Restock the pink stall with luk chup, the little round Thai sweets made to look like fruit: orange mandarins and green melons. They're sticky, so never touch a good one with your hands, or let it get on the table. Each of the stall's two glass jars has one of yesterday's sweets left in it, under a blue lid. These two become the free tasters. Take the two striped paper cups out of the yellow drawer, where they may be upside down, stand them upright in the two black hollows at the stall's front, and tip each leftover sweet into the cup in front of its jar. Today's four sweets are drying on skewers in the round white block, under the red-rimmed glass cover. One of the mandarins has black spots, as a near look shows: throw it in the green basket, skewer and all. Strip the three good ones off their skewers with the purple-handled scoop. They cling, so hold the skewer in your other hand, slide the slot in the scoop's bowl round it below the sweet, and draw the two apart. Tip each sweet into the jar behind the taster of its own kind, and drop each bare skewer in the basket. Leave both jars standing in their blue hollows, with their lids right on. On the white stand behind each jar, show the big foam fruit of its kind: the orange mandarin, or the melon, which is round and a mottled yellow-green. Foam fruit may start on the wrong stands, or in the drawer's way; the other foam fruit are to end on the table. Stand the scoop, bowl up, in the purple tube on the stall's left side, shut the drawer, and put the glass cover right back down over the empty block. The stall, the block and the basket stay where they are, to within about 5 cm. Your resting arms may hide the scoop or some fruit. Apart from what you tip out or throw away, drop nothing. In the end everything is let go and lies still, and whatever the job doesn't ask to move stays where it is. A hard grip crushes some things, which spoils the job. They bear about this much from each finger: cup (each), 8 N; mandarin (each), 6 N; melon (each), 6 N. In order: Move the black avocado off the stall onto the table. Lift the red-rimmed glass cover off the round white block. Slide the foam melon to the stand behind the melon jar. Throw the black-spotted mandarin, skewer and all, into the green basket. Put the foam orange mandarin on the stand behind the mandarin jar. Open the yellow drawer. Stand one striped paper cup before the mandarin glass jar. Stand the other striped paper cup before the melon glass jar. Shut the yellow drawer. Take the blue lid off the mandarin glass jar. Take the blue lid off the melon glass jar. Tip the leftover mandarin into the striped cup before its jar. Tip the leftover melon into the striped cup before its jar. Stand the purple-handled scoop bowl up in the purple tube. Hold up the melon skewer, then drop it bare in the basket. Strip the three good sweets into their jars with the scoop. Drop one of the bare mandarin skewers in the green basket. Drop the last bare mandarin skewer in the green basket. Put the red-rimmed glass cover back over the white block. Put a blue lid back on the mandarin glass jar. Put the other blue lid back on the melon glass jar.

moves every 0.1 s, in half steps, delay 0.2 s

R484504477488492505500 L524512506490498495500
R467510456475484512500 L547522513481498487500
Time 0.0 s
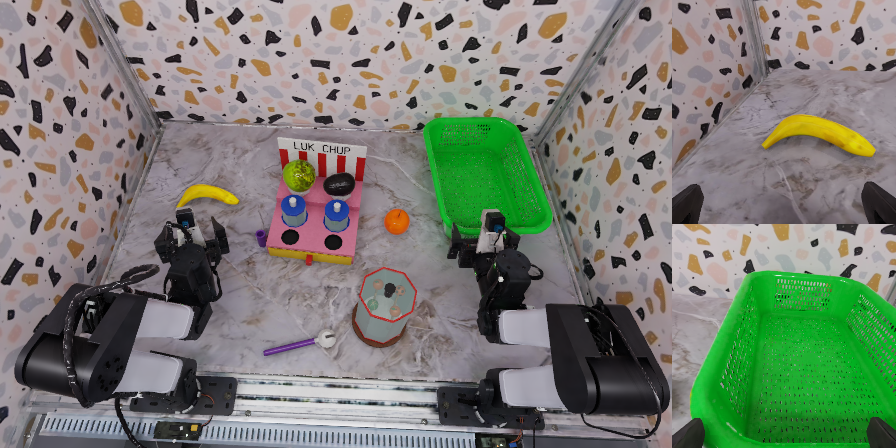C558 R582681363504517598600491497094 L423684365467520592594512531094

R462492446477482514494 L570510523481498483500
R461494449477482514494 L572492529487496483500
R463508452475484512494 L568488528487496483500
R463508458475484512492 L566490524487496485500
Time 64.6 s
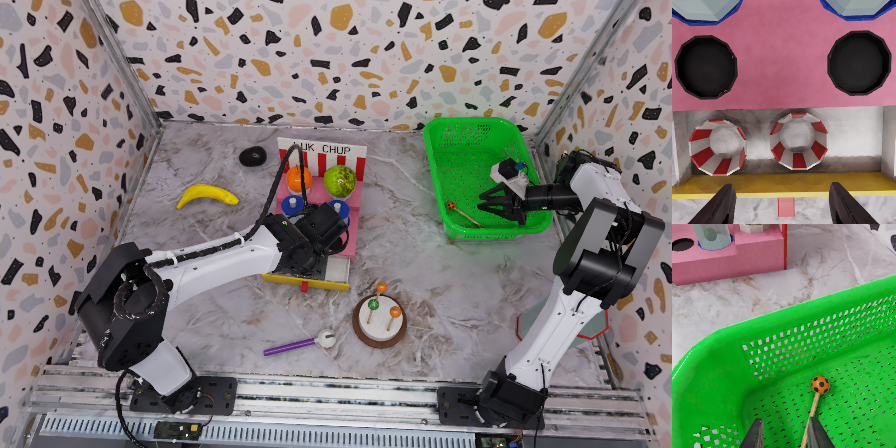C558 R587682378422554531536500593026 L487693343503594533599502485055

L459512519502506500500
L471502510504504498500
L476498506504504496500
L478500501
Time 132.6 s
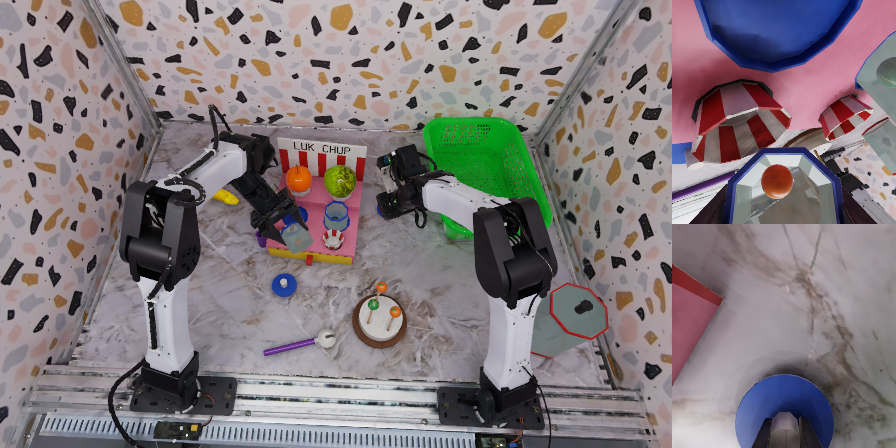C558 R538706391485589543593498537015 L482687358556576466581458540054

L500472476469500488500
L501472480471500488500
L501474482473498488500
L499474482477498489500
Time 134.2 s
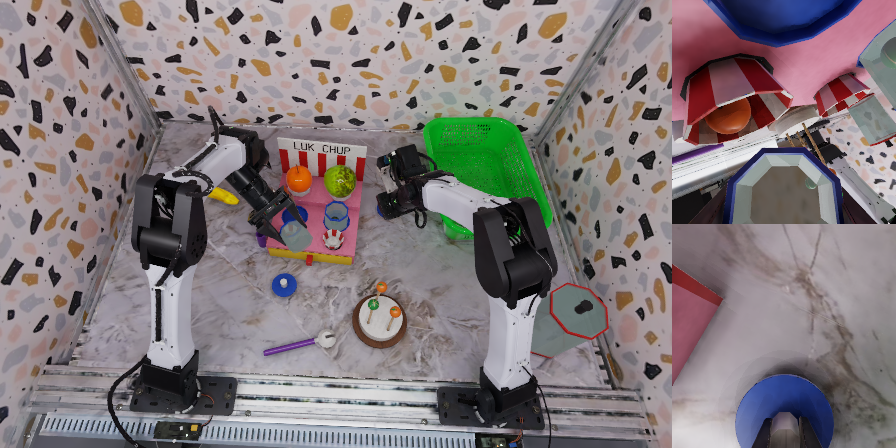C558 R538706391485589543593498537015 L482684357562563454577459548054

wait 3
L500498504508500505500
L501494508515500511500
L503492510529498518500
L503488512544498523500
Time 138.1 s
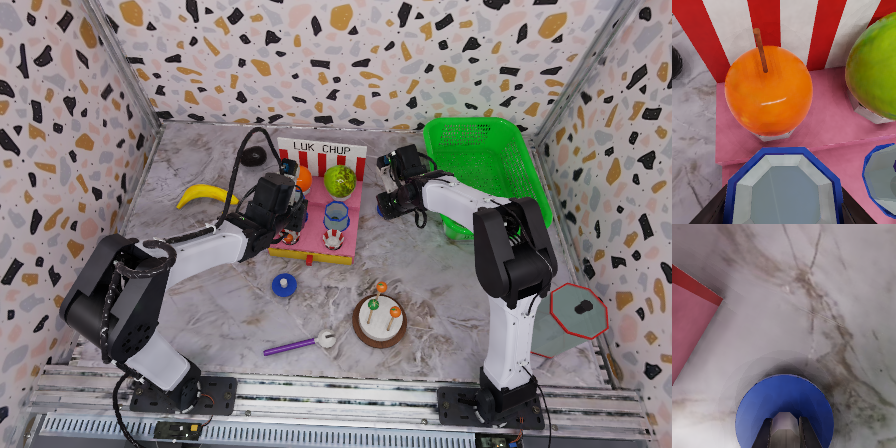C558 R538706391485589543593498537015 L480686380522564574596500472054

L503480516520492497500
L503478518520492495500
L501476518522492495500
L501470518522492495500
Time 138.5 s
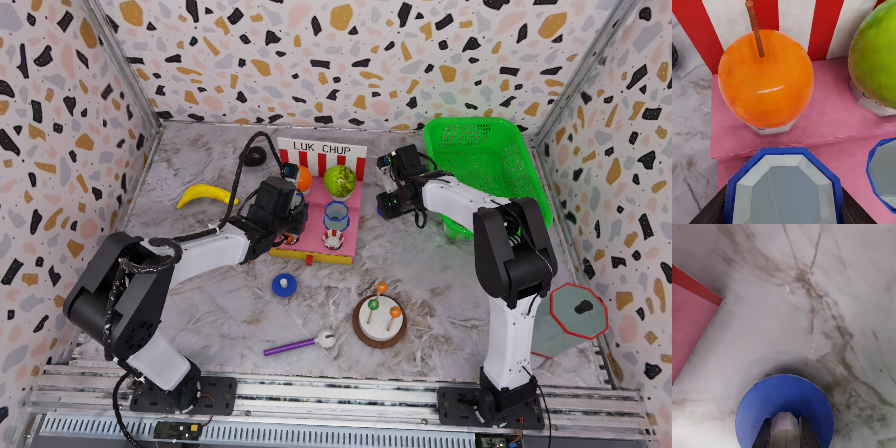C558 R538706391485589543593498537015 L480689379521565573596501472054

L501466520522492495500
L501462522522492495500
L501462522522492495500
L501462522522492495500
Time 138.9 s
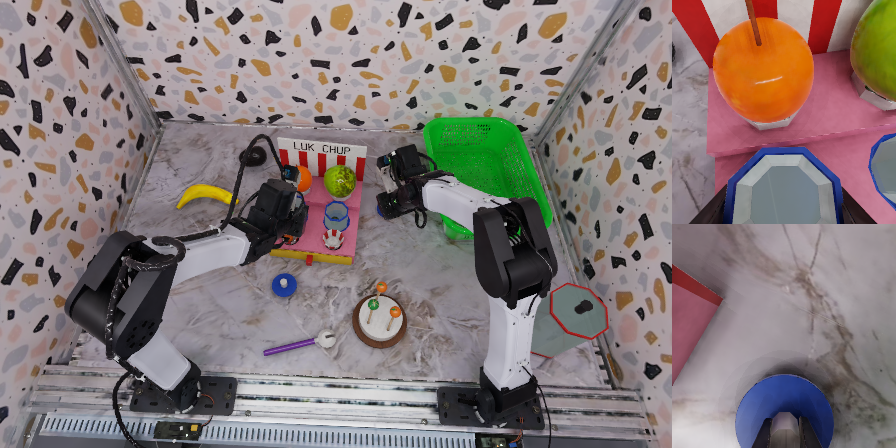C558 R538706391485589543593498537015 L480690379521565573596501472054

L503466520522492495500
L503468516518494493500
L503472514514496493500
L503476512510498493500
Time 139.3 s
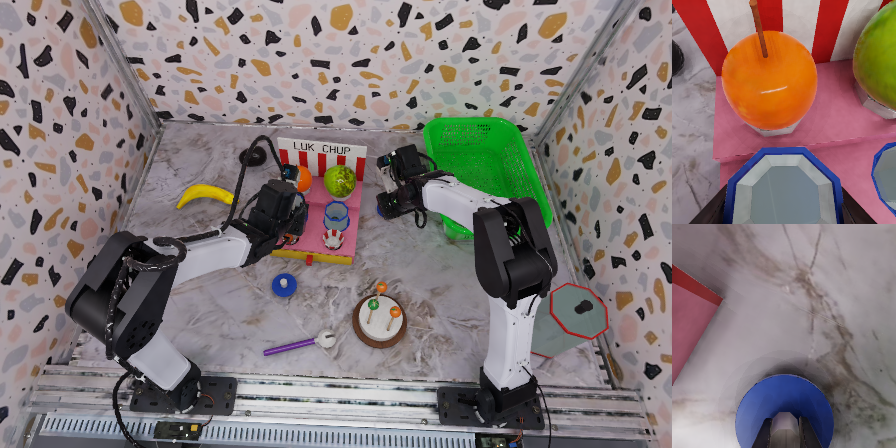C558 R538706391485589543593498537015 L480689380519562576596502474054

L503482508508498495500
L502488504
L500492502
hold
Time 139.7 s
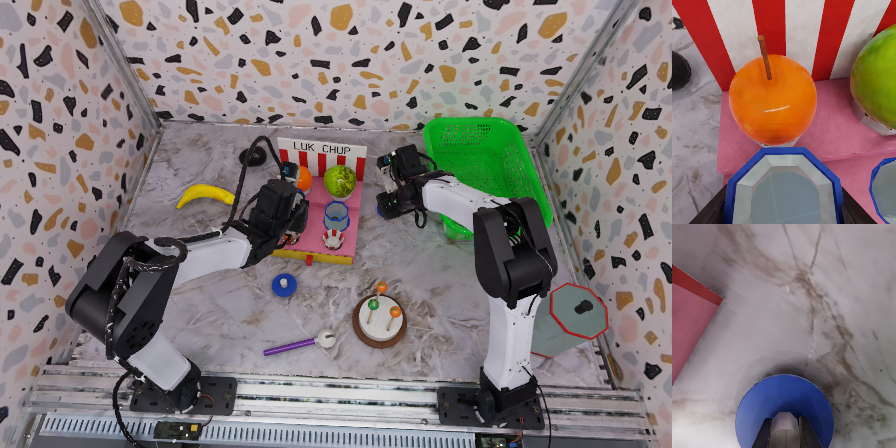C558 R538706391485589543593498537015 L480687382519558580597502476054

hold
hold
L496494498492500501500
L490490501488500501500
L496492498486500501500
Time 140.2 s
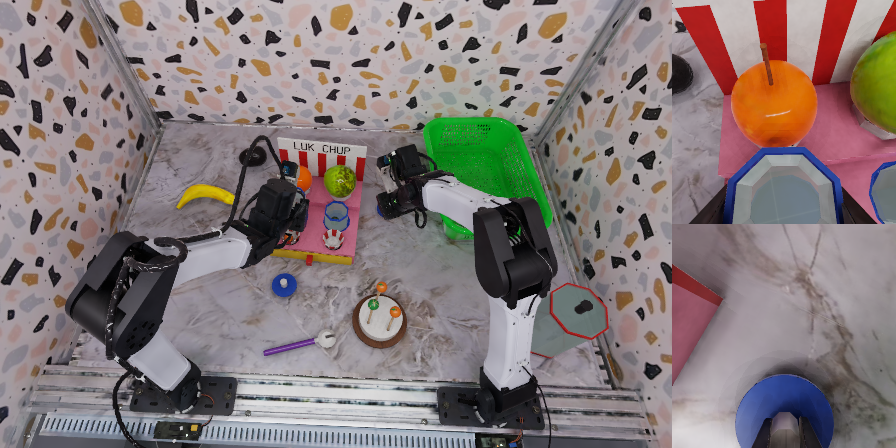C558 R538706391485589543593498537015 L480686382519557580597502476054

L508492499490502499500
L508494499494502498500
L508498499494502498500
L508496499
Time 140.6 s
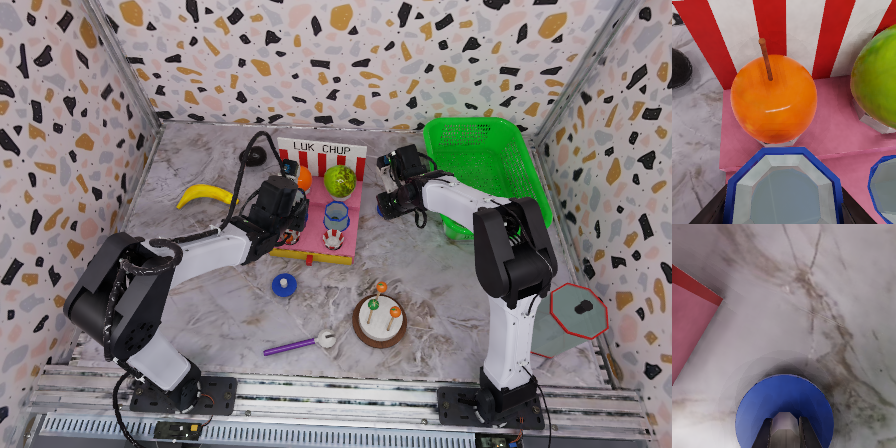C558 R538706391485589543593498537015 L480686381518561578597502476054

L506494502
L506492504
L508490503
L508492503
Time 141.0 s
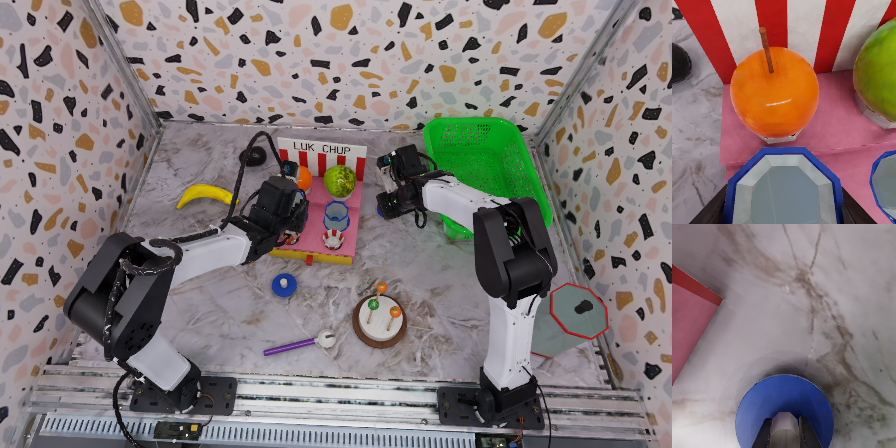C558 R538706391485589543593498537015 L480687381518562577597502476054

L504496502
hold
hold
hold
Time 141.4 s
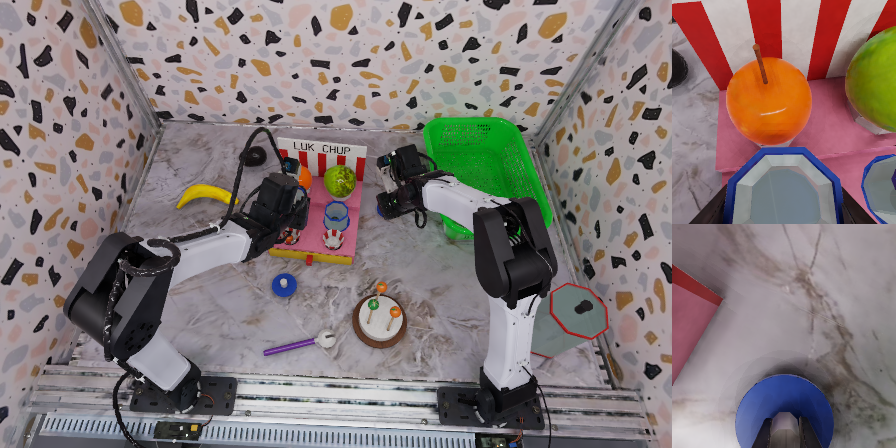C558 R538706391485589543593498537015 L481685381519562576597501475054

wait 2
L500506504502500500500
L500512506504500498500
L498520504
L496530502502500500500
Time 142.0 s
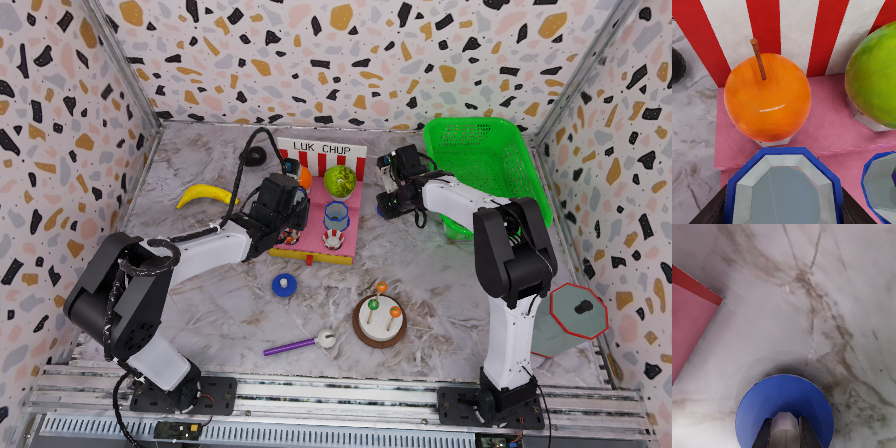C558 R538706391485589543593498537015 L481685381519562576597501474054

L494536498
L491542493
L491542489496500504500
L491538489
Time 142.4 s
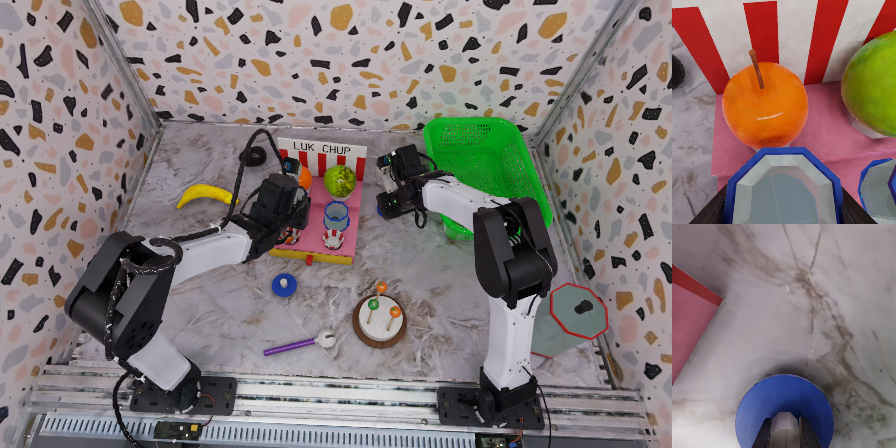C558 R538706391485589543593498537015 L481685382521560577597500474054

L493538488
L495536488
L495540488
L493544488
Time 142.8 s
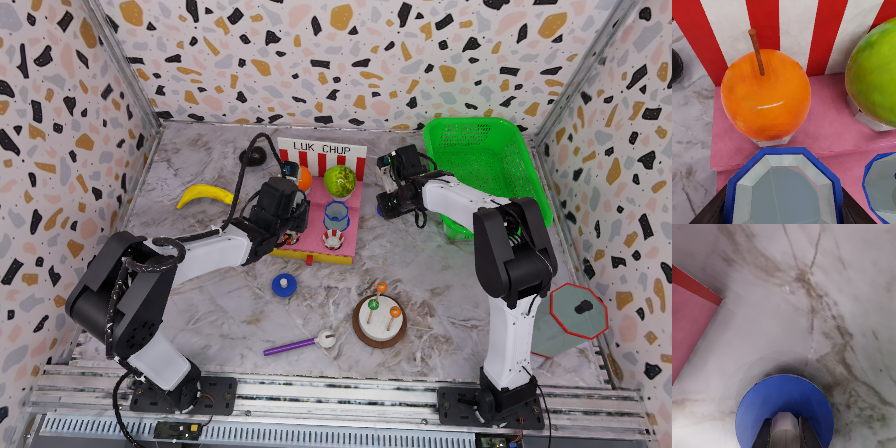C558 R538706391485589543593498537015 L481687381520561577597500474054

L493540490
L493534492
L494528494
L494526494
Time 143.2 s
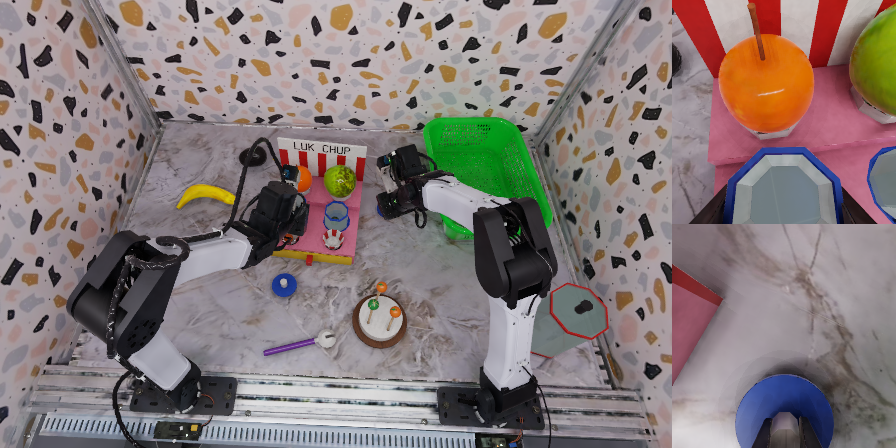C558 R538706391485589543593498537015 L480689380520561577597500474054

L493528492
L493528492
L494526494
L496516496
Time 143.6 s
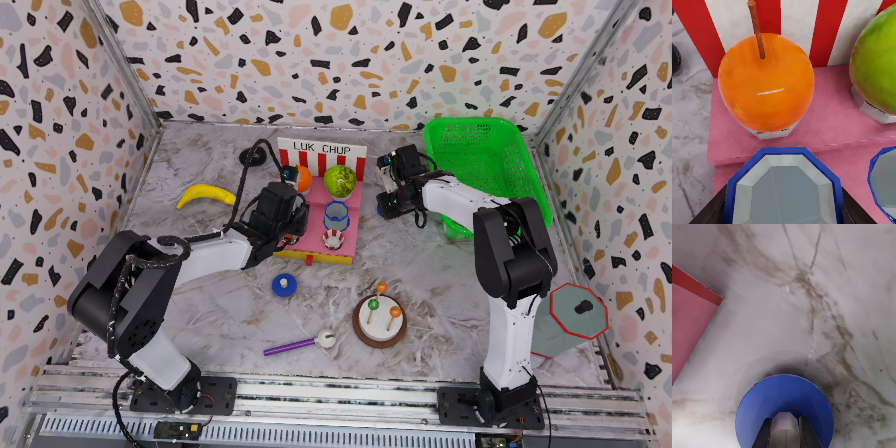C558 R538706391485589543593498537015 L480689380521560577597500474054

L498506498
L498504498
hold
hold
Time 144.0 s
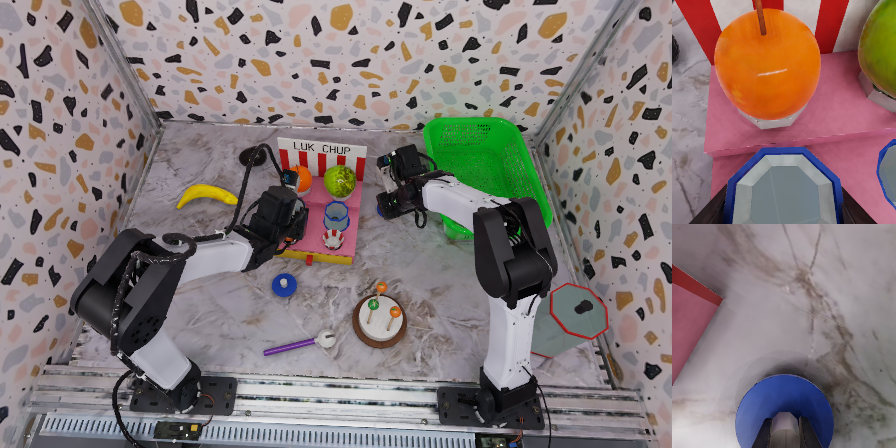C558 R538706391485589543593498537015 L480693379520561576597500475054

L498500500498500502518
L498500500498500502518
L498502500498500502512
hold
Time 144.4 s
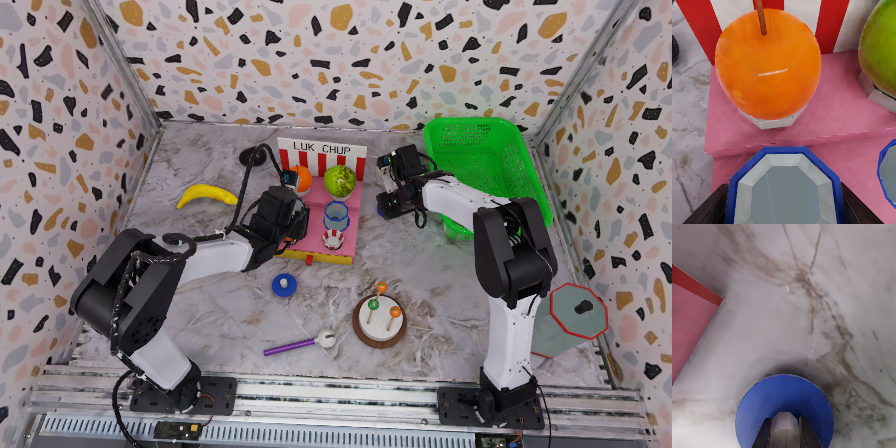C558 R538706391485589543593498537015 L480693379519561577597501475065

hold
hold
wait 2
L497494484496502502500
L490488469494502502500
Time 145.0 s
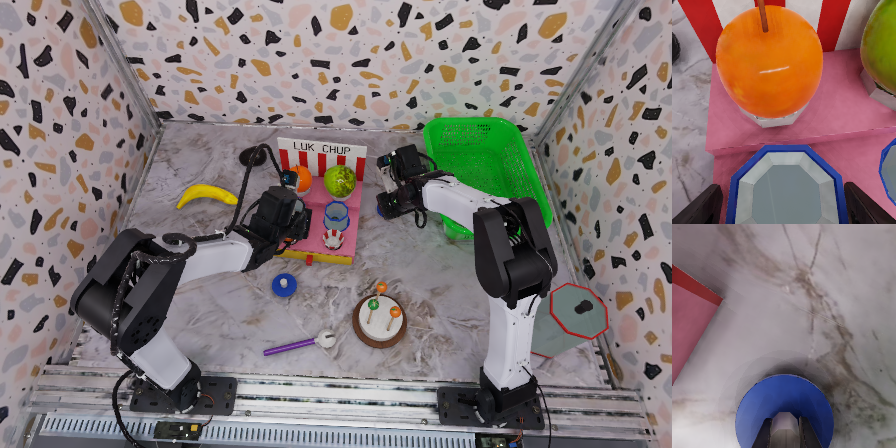C558 R538706391485589543593498537015 L479693379519562576597501475071

L487464457
L486440447502500498500
L486444437504510498500
L481466429504518502500
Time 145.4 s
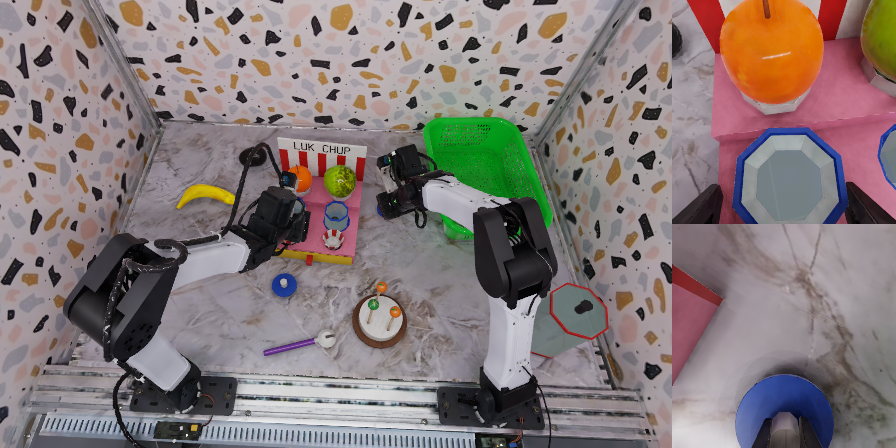C558 R538706391485589543593498537015 L478691376519564575597502474071

R500500500500500500522 L471502420500526504495
R500500500500500500522 L470522414498536506495
R500500502500500500514 L475528420498538504500
L481524421500540504494
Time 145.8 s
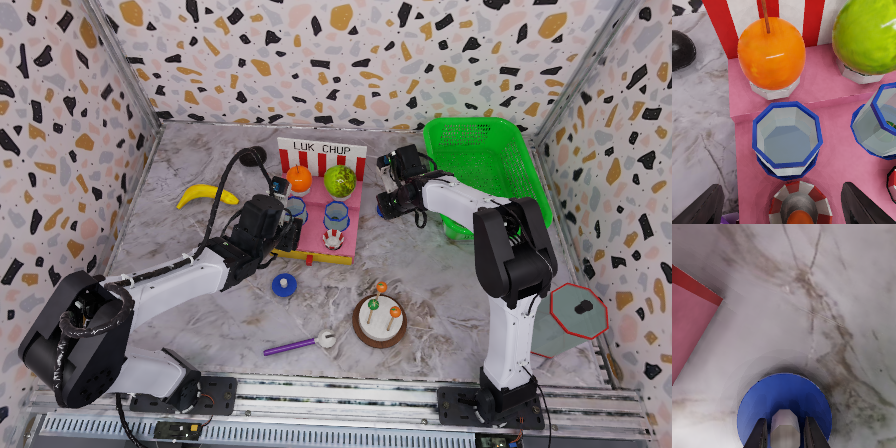C558 R538706391485589543593498537028 L475684366524561575595503468068

L488522417500542504494
L495520420498540504500
R496484500 L502518416496544504494
R494466498 L508522409494548506494
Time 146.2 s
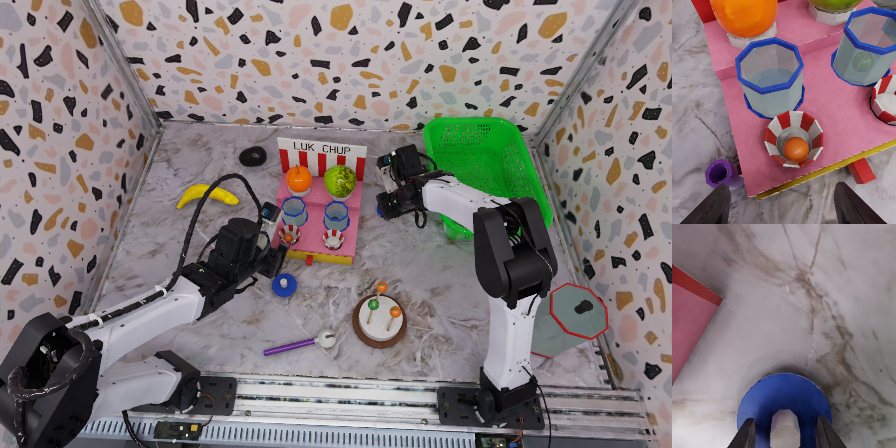C558 R538706391485589543593498537035 L470688354534563570588505452061

R494462498 L509522419494540504500
R487438491508512501505 L507526417494540506494
R481420483514526501505 L508528413492542507494
R483426481514528501500 L507526421494538504500
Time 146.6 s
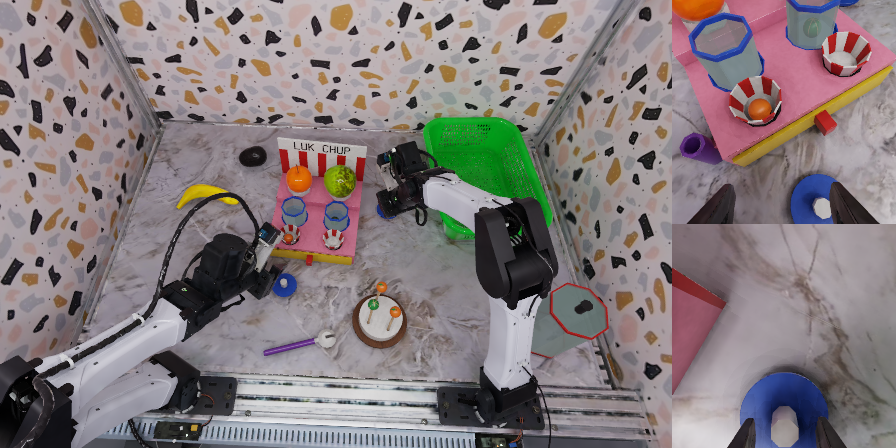C558 R538703391485589543593498536036 L470689343544564563578507437055

R470432472516528501506 L507524425492536507495
R472446464514530501506 L509526427492534507495
R467448458516532501500 L511528425493536509500
R478462469512526501500 L508526441492528507500
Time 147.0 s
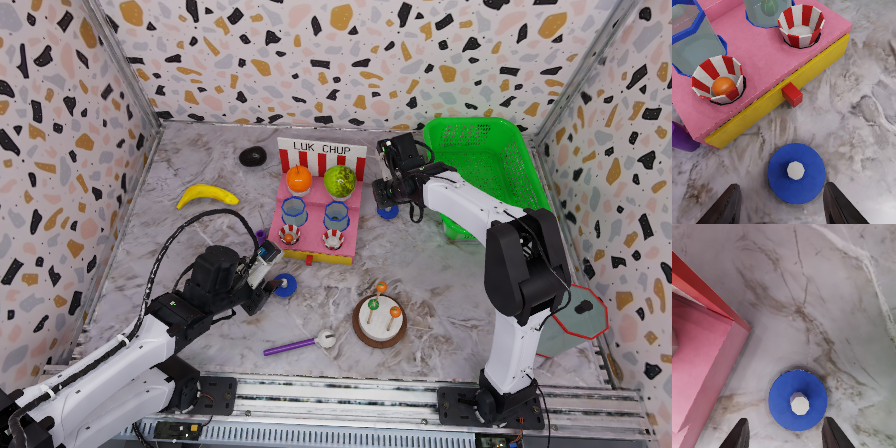C558 R533689390489584554596496526044 L470691334551566555568509427047

R476458472518526503507 L514526439490528507494
R472458470520530503507 L520526435488530507494
R466456466524532502500 L523522428488532505500
R445456462530532506508 L529522426488534507495
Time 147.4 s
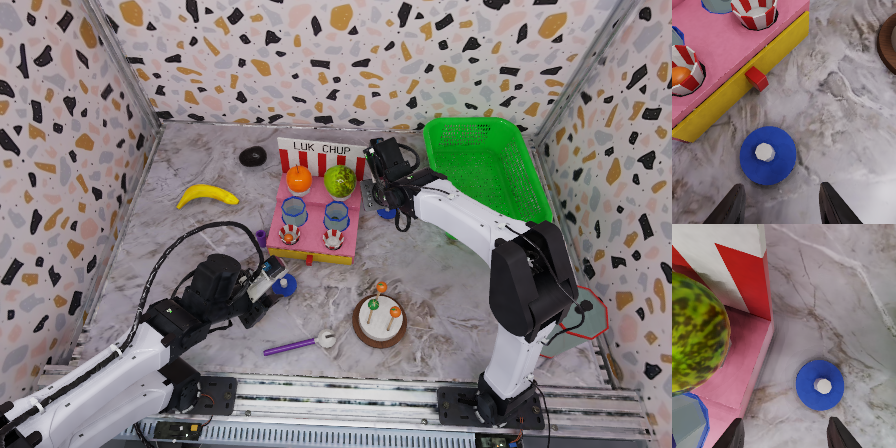C558 R527682384494579561599496516050 L472693327555570547557510419042

R443466460535536508508 L537522425487536509495
R460480471530534506500 L532518438488530507500
R462500470530538506507 L534516444489526509500
R464514470532540506507 L538514443487526511500
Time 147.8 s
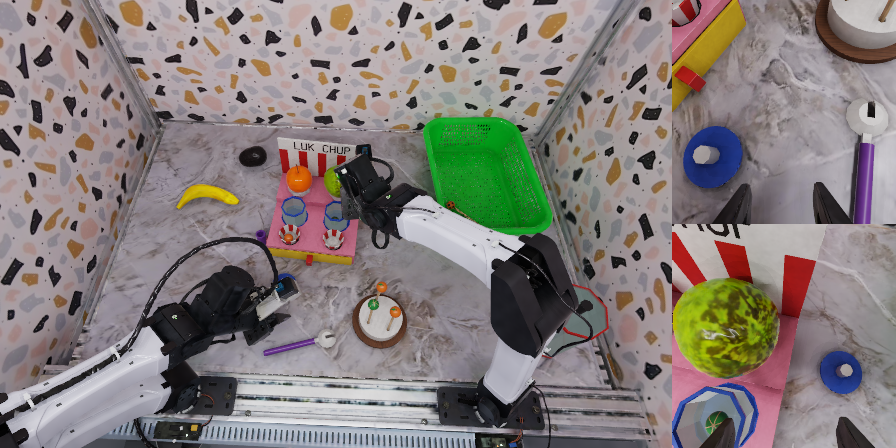C558 R517676377499571571600496505059 L477696316558574533541508409036

R472524474528538504500 L539508451489522509500
R462544470526532500505 L537506457489520509494
R460554471524528496505 L534508462489516511494
R475546480518524495500 L526504472492512507500
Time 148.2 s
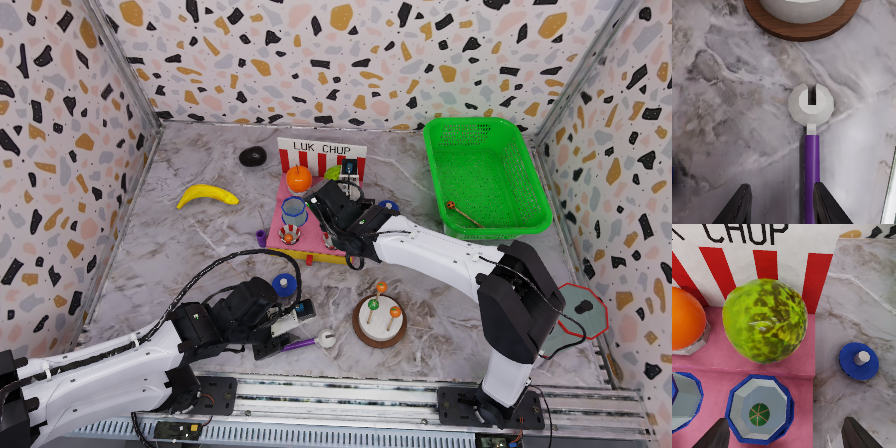C558 R509675372506561579600499493065 L481700308556581519527504404036

R480546497514518499500 L515498485496506502500
R487540519514516505500 L506492496
R492530525514514505500 L504492498
R498530530510510501500 L504492498
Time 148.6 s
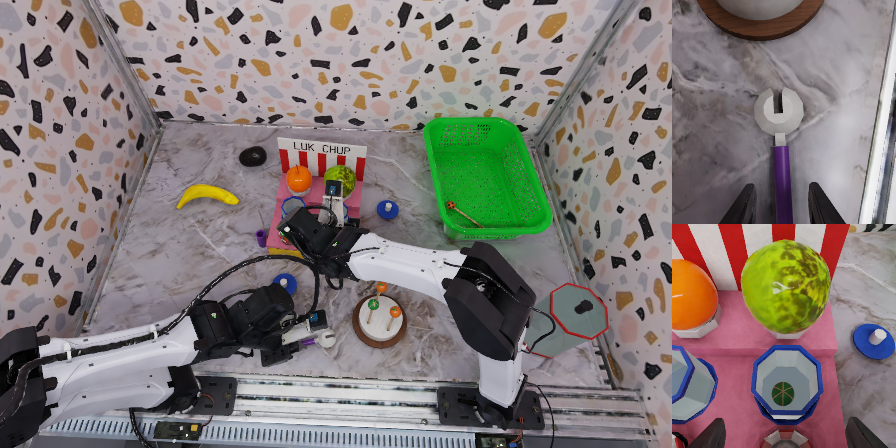C558 R502682367512555582599500485070 L485702303552585512519502402031

R504528534508506499500 L502492500
R509526538506506498500 L502492500
R510530533504504496500 L504494498
R505530522502502494500 L504496496
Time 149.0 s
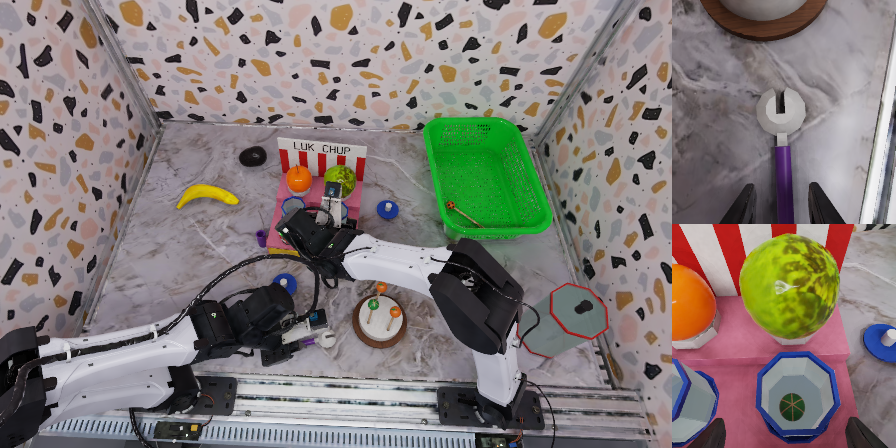C558 R501685371513553584598503482070 L485702303552585512520502402031

R503528518500500494500 L502496498
R503530516499502492500
R507534516497502492500
R507536516497502492500
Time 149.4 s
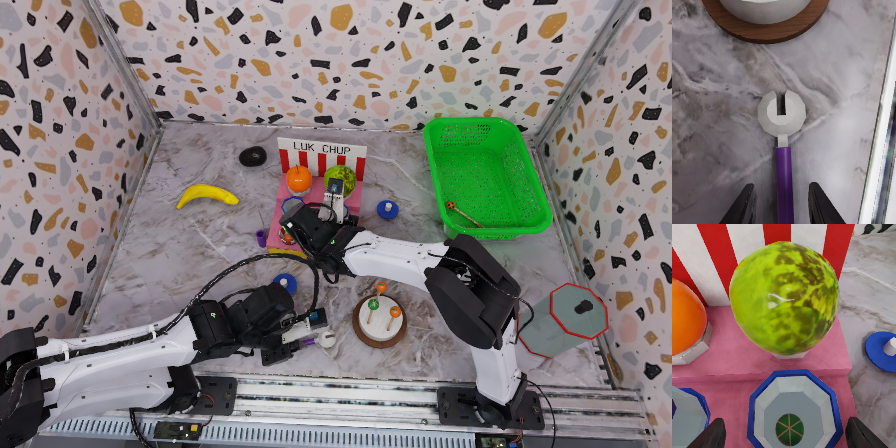C558 R502686374514551585598504481070 L485701303552584512520502402031

R507532516498502494500
R503528512
R501524510
R498522506
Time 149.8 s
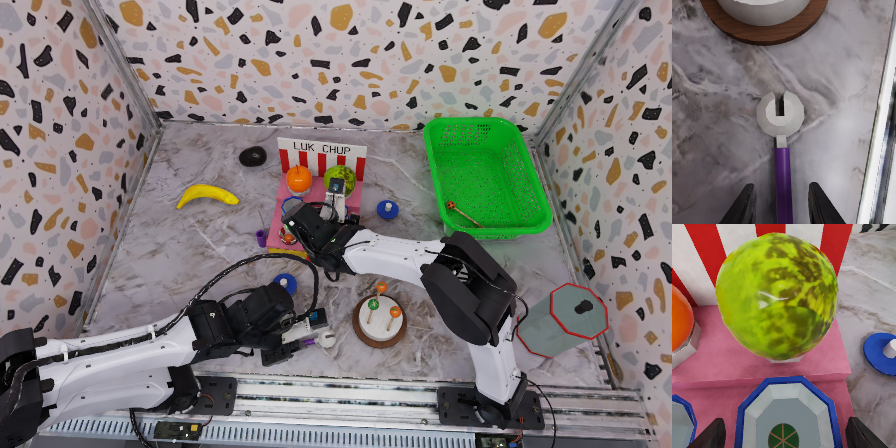C558 R504689376516552584598502481070 L486701303553584512520502402031

R498520506
R498520506
R498520506
R500518504
R502510502
